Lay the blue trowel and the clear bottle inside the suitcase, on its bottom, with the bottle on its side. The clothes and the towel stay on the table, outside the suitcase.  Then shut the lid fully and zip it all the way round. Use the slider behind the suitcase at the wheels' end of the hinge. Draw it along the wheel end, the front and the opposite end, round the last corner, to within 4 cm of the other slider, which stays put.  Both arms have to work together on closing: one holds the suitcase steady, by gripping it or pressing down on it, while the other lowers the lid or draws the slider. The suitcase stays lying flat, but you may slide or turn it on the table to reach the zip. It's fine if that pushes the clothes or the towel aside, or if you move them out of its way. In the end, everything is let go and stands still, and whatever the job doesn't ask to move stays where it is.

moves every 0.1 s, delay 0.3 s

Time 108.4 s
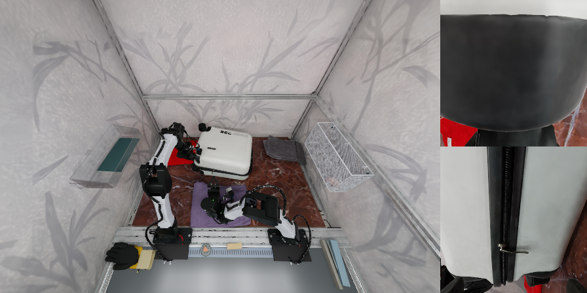C550 R488695349502507600500600493083 L450682384526596514478519404044

R500502499 L500503506
R500502499 L500502506
R500502499 L500503506
R500502499 L500503506
R500502499 L500502506
R500502500 L500503506
L500503506
L500503506
R498499506 L500502504
R496497512501501500500 L500501502500500500490
R493495521503503500500
R491492527504504500500
R491490529505504500500
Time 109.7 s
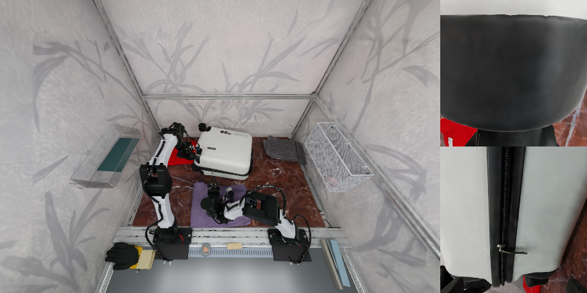C550 R488695350503507600501600493083 L450682384526596514478520405044

R491487529505504500500
R493487526504502501500
R495489523503501501500
R497492517
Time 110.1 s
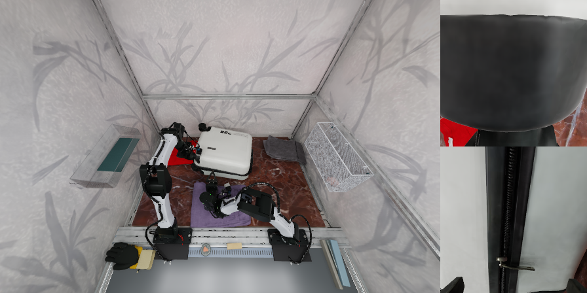C550 R486695359508504600502600496083 L450682384526596514478520405044

R496495513502497500500
R495497507501496500484
R494498504501496501484
R495498503501497501474
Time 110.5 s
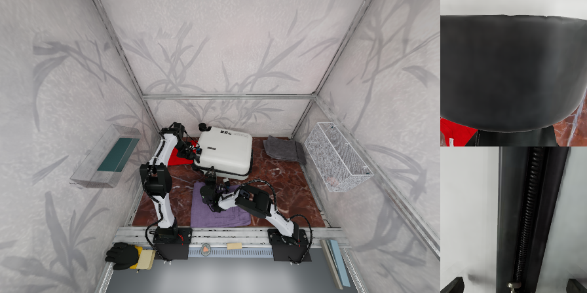C550 R486693366513501599502600498083 L450682385526596514477520405044

R496498503501497501482
R496495504501497502488
R496491504501498503500 L500500498
R493491502501498503500 L500500498
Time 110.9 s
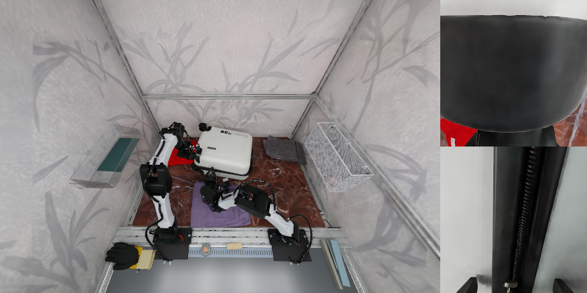C550 R485694366512501599504600498056 L450682385526596514477521405044

R490490500501498504500 L500500498
R487490497502498504494 L500500498
R484490495502498504494 L500500498
R486490495502498505500 L500500498
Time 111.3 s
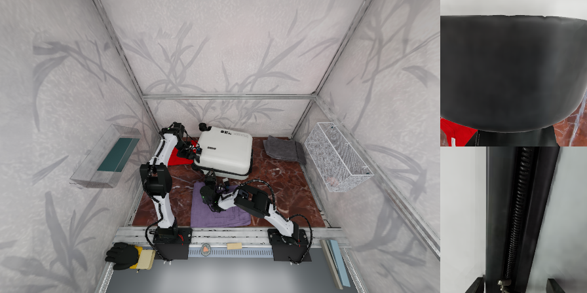C550 R485694366512502599505600498049 L450682385526596515477521405044

R487489494502498505494 L500500498
R489492493501498503495 L500500498
R489494492501498503500 L500500498
R490497493 L500500498
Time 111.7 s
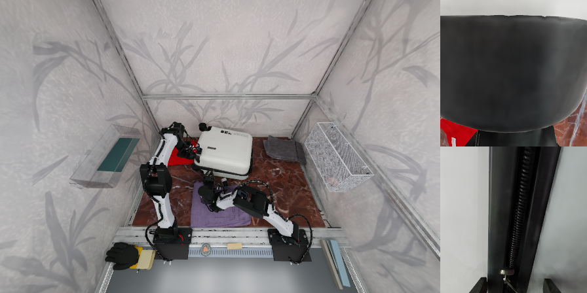C550 R482694366512501599504600498043 L450682385526596515477521405044

R491499492500498501490 L500500498
R492501493500498500490 L500500498
R494500493499498503480 L500500498
R495500493497498506485 L500500498
